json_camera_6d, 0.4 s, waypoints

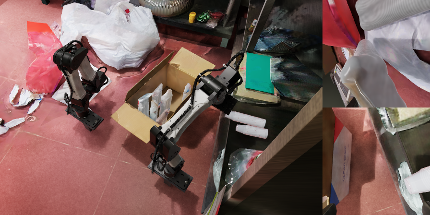R 234 -26 1028, 26 14 95, 81 50 -30, 94. L -494 -86 1466, -75 11 65, 54 66 51, 35. Camera 1314, 1 -54 -84
{"right": {"position": [0.234, -0.026, 1.028], "rotation": [0.520, -0.854, -0.020, 0.812, 0.502, -0.297], "gripper": 0.094}, "left": {"position": [-0.494, -0.086, 1.466], "rotation": [0.379, -0.740, 0.556, 0.545, 0.664, 0.512], "gripper": 0.035}}

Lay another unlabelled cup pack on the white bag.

{"right": {"position": [0.233, -0.026, 1.028], "rotation": [0.520, -0.854, -0.021, 0.813, 0.502, -0.296], "gripper": 0.094}, "left": {"position": [-0.509, -0.075, 1.494], "rotation": [0.385, -0.736, 0.557, 0.498, 0.673, 0.547], "gripper": 0.000}}
